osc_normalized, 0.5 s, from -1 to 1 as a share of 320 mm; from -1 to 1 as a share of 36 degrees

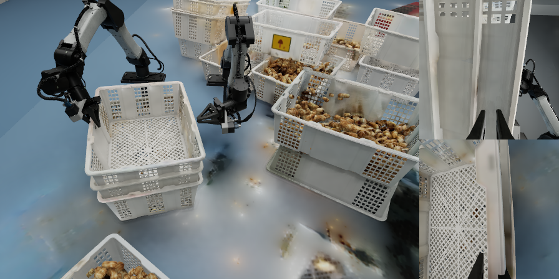R 476 -254 286, 40 41 -82, 25 -91 -34, 13. L 386 106 257, 53 -85 -8, 8 -4 100, 13. Camera 1200 188 911, -73 -4 -68, -6 100 0

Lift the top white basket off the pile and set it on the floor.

[0.001, 0.000, 0.001, 0.000, 0.000, 0.000, 1.00, 0.017, -0.065, -0.021, 0.003, 0.003, -0.005, 0.75]
